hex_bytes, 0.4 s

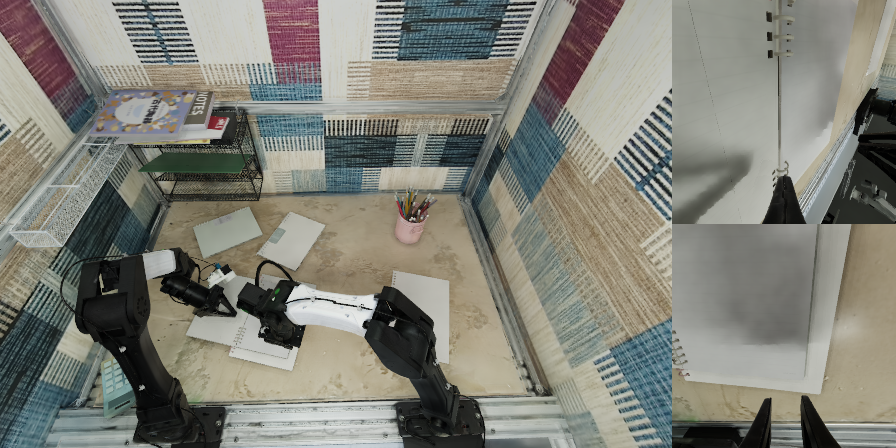R -141 831 287, -14 99 3, 97 14 -21, 23. L -295 856 371, 75 64 -18, 63 -77 -12, 0. Camera 905, 0 78 63, 100 0 0

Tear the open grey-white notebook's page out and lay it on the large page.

7FE7FF801800800800C467F680080C7F27FC7F6FFF
